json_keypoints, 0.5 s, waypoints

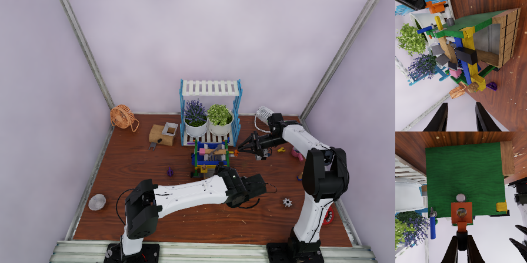R 382 -134 155, 1 88 -48, -100 3 4, 12. L 249 -17 197, 79 18 -58, -61 26 -75, 34. Camera -115 58 882, 64 0 -77, 0 -100 0
{"right": {"points": [381.0, -239.1, 212.4, 398.3, -134.2, 154.5, 366.4, -133.1, 155.8]}, "left": {"points": [153.5, -38.2, 267.1, 232.4, -10.2, 176.9, 265.3, -24.1, 217.7]}}

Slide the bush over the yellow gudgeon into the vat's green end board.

{"right": {"points": [379.1, -225.0, 222.6, 390.4, -119.8, 165.1, 370.4, -119.5, 165.2]}, "left": {"points": [153.3, -37.7, 267.0, 232.4, -9.6, 177.0, 265.1, -23.5, 217.7]}}
